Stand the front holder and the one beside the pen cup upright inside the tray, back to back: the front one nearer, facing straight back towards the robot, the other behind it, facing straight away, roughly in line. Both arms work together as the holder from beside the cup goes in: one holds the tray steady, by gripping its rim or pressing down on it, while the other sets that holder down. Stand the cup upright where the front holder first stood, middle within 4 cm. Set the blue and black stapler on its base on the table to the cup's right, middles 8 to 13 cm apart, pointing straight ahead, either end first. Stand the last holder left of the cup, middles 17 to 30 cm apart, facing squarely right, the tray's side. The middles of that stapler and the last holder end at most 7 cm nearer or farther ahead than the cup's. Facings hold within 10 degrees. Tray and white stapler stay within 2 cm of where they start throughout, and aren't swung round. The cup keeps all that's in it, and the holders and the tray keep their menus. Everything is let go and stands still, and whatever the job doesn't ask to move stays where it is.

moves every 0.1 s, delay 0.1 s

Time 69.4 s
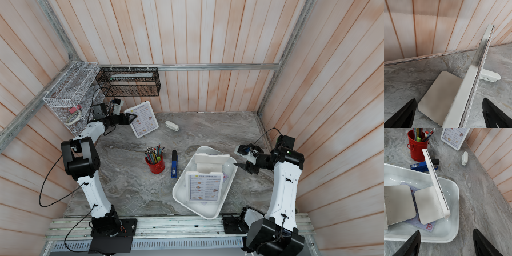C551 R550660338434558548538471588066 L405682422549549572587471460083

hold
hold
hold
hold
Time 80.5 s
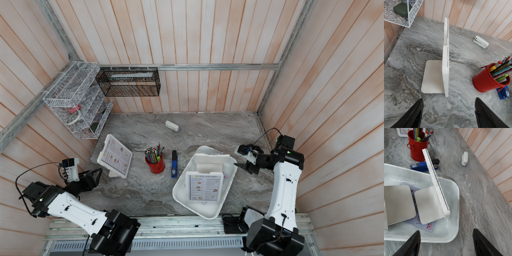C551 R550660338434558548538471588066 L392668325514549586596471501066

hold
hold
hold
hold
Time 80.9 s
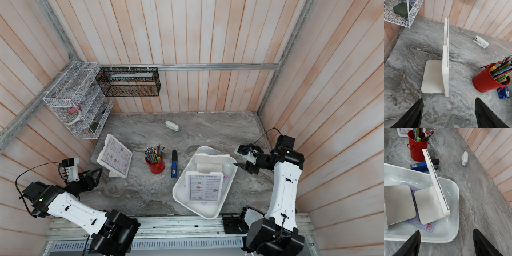C551 R550660338434558548538471588066 L392668325514549586596471501066

hold
hold
hold
hold
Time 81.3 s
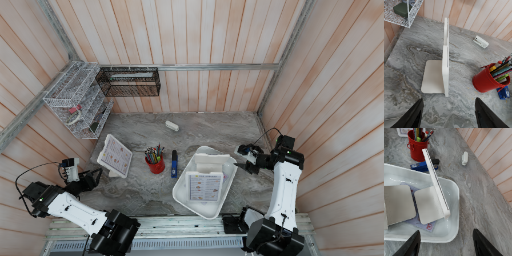C551 R550660338434558548538471588066 L392668325514549586596471501066

hold
hold
hold
hold
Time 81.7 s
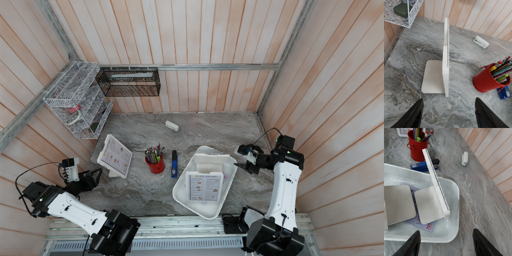C551 R550660338434558548538471588066 L391668325514548586596471501066

done
